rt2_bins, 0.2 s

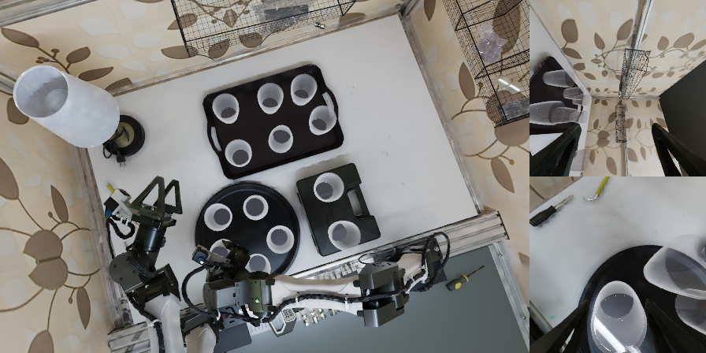R 179 224 81, 48 39 -79, 67 -74 4, 74. L 376 255 290, 83 -56 4, -2 4 100, 94. Camera 254 64 974, 11 -3 -99, -29 -96 0

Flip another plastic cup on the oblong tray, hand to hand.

0 127 127 133 128 128 128 55 126 124 126 128 129 124 0
